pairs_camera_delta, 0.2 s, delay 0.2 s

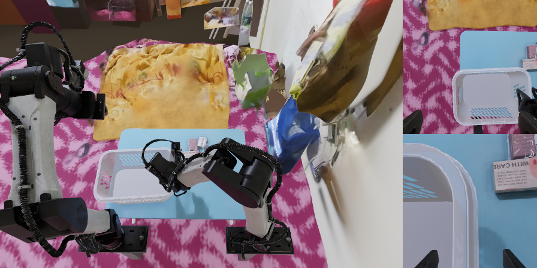R -103 142 930, -14 0 99, 99 2 14, 59. L -318 -64 686, 0 11 99, 100 0 0, 94. Camera 952, 1 -55 -83

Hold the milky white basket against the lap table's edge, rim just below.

R: position x=-4 y=-9 z=-1 rotation rx=+0.7 ry=-1.2 rz=+1.0 grip=-59
